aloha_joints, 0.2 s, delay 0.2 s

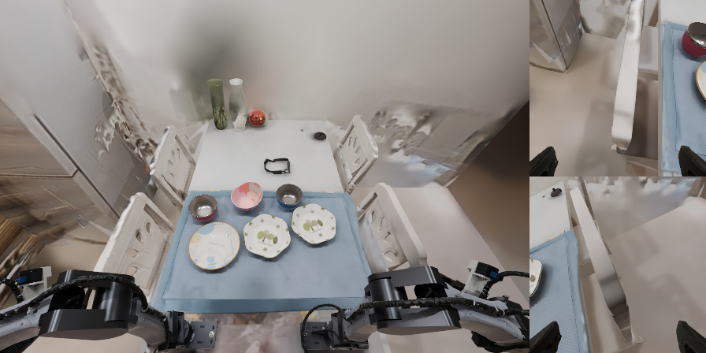R joints -96 90 66 -59 -60 -64, 115 -531 196, 86 -15 -49, -31 -91 -27, 93. L joints 104 94 76 -88 52 98, 70 498 212, 81 4 -59, 15 -98 14, 93. Camera -118 -12 870, 68 0 -73, 0 -100 1
[1.818, 1.635, 1.335, -1.537, 0.912, 1.719, 0.99, -1.679, 1.571, 1.153, -1.037, -1.053, -1.121, 0.99]

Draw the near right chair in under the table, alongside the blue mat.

[1.823, 1.646, 1.331, -1.541, 0.910, 1.722, 1.00, -1.684, 1.571, 1.151, -1.022, -1.056, -1.170, 1.00]
